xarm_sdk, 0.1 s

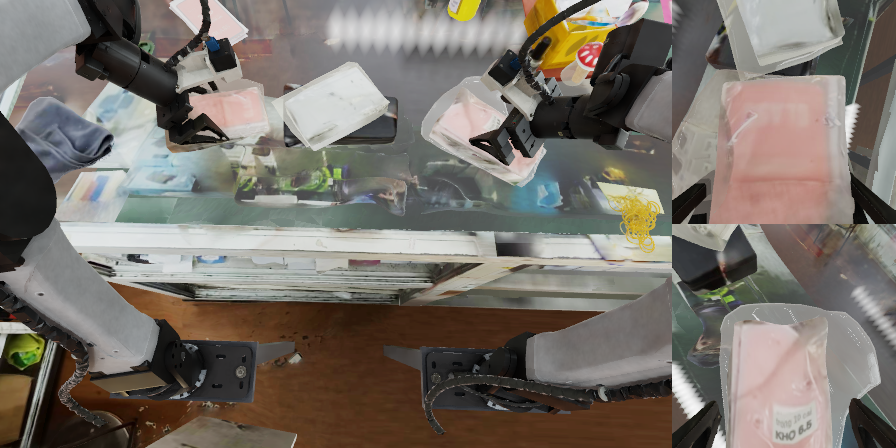R 407 -249 74, 48 45 -75, 80 -58 16, 93. L 396 210 89, 12 -50 -86, -96 -27 2, 90. Camera 55 1 565, 31 2 -95, 3 -100 -1
right.set_servo_cartesian([406.7, -249.0, 74.3, 167.6, -40.0, 62.0])
right.set_gripper_position(847)
left.set_servo_cartesian([395.6, 210.1, 88.6, 178.6, -30.8, -73.7])
left.set_gripper_position(824)

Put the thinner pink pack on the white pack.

right.set_servo_cartesian([406.7, -249.0, 74.4, 167.7, -39.9, 62.0])
right.set_gripper_position(850)
left.set_servo_cartesian([408.8, 162.5, 113.1, 176.3, -32.3, -67.4])
left.set_gripper_position(661)
